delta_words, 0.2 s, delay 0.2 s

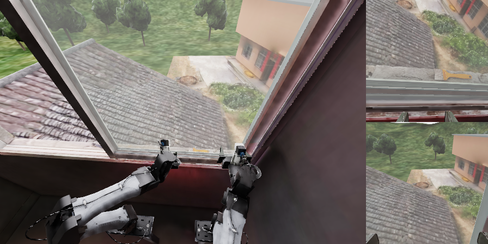R 230 558 370, 8 2 100, 100 -1 -8, 92. L -56 642 394, 24 47 85, 96 -25 -13, 35. Camera 841, 0 71 70, 100 0 0

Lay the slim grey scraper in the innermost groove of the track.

R right 6 down 33 away 16 tipnear 1 ccw 1 tipleft 1 L left 127 down 30 near 2 tipnear 12 ccw 11 tipright 4 close 1
